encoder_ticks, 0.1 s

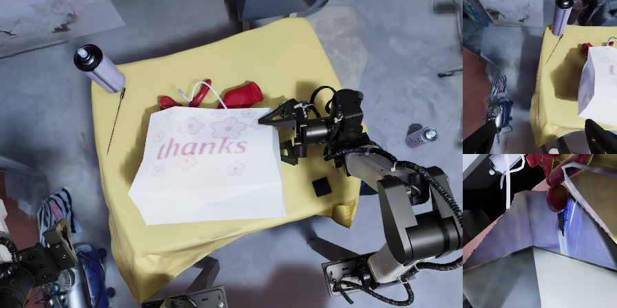R joints 2 111 45 42 -81 103, 359 -52 129, 12 99 -6, -59 2 -81, 92. L joints 42 78 107 -87 21 31, 244 366 354, 61 6 -79, 9 -100 -1, 93. Camera 209 16 928, 16 2 -99, -21 -98 -5
2065,3315,2565,2529,1129,3217,92,2526,2934,3261,1060,2289,2401,93

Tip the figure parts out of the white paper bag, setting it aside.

2059,3334,2595,2447,1141,3220,52,2526,2934,3261,1060,2289,2401,94
